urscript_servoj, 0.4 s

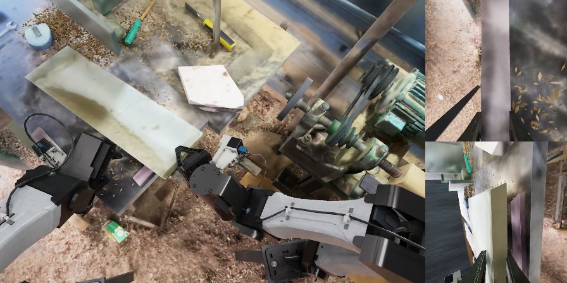R joints 55 86 24 30 24 101, 267 -24 85, 79 39 -48, -41 -25 -88, 22. L joints -31 81 41 -38 -22 -65, 246 206 48, 35 23 -91, 58 -81 1, 31. Camera 57 1 729, 33 -14 -93, -17 -98 9
servoj([0.9572, 1.4991, 0.4207, 0.5269, 0.4266, 1.7707]) # right
rq_move(195) # right
servoj([-0.5455, 1.4162, 0.7074, -0.6666, -0.3924, -1.1334]) # left
rq_move(170) # left

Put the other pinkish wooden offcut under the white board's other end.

rq_move(212) # right
servoj([-0.2389, 1.0958, 0.5395, -0.6009, -0.2161, -0.4422]) # left
rq_move(184) # left
